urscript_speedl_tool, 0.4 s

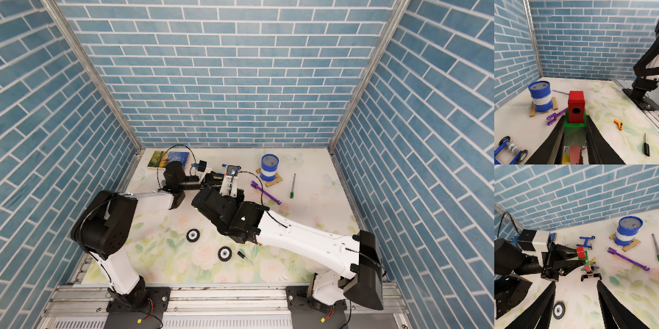R -71 531 334, -16 49 86, 97 26 3, 58. L -82 605 415, 100 2 8, 8 -4 -100, 26. Camera 801, 1 77 64, 100 -1 0

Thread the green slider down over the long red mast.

speedl(in_tool([0.000, 0.000, 0.000, 0.00, 0.00, 0.00]), a=5) # right
rq_move(91) # right
speedl(in_tool([-0.022, -0.001, 0.000, 0.00, 0.00, 0.00]), a=5) # left
rq_move(184) # left
